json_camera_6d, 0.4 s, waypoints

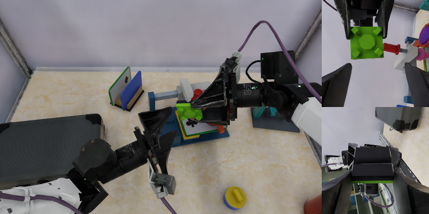R 89 6 538, -96 3 29, 26 55 80, 56. L 25 44 545, 90 -40 16, 18 69 70, 82. Camera 719, 2 -61 -79
{"right": {"position": [0.089, 0.006, 0.538], "rotation": [0.132, -0.835, 0.534, 0.259, 0.549, 0.795], "gripper": 0.056}, "left": {"position": [0.025, 0.044, 0.545], "rotation": [0.392, 0.604, -0.694, 0.178, 0.690, 0.701], "gripper": 0.082}}

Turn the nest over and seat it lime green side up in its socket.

{"right": {"position": [0.090, -0.007, 0.536], "rotation": [0.158, -0.791, 0.591, 0.234, 0.612, 0.756], "gripper": 0.014}, "left": {"position": [0.027, 0.025, 0.527], "rotation": [0.405, 0.634, -0.659, 0.231, 0.626, 0.745], "gripper": 0.082}}
